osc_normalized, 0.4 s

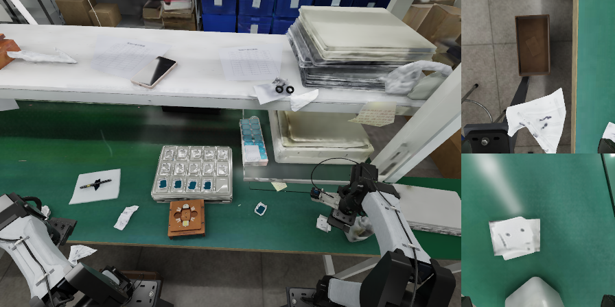R 259 -380 742, 20 -5 -98, 88 -43 20, 91. L 87 478 780, 1 22 -98, 100 -3 0, 89. Camera -69 -8 1466, 62 1 -79, 4 -100 2

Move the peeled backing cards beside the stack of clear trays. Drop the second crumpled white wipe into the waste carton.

[0.026, 0.017, -0.202, 0.034, 0.113, -0.004, -0.99, 0.063, -0.040, -0.008, -0.001, 0.015, -0.164, -0.95]
